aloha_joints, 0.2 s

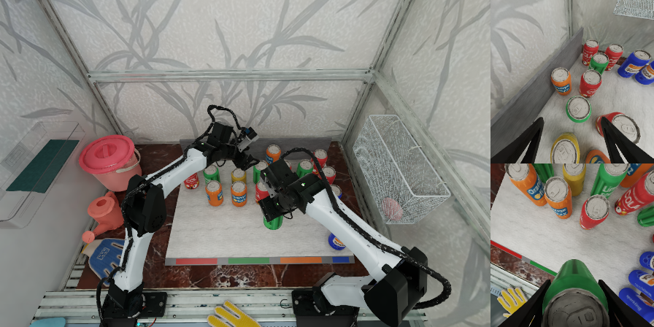R joints 34 74 70 -63 2 8, 243 -147 206, 33 19 -92, 44 -90 -2, 65. L joints -32 130 115 -25 24 18, 485 -84 197, 39 -73 -57, -88 -47 0, 77. Camera -130 -57 877, 64 0 -77, -1 -100 -1
[-0.566, 2.263, 2.015, -0.432, 0.420, 0.320, 0.81, 0.601, 1.299, 1.217, -1.101, 0.038, 0.131, 0.69]

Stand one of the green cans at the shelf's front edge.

[-0.584, 2.389, 2.236, -0.569, 0.490, 0.388, 0.81, 0.714, 1.198, 1.094, -0.987, 0.097, 0.210, 0.53]
